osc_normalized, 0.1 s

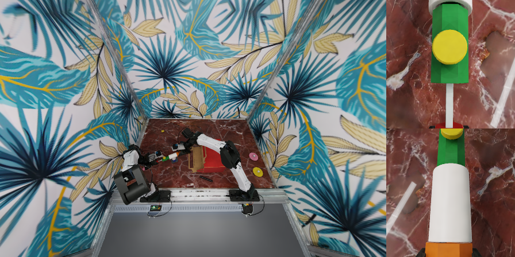R 277 162 98, -27 66 -70, 92 39 1, 33. L 209 323 90, 22 -49 -84, -92 -40 0, 20. Camera -105 62 890, 63 -2 -78, -1 -100 2

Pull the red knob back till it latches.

[0.000, 0.000, 0.000, 0.001, 0.008, 0.000, 1.00, 0.000, 0.000, 0.000, 0.000, 0.000, 0.000, 1.00]
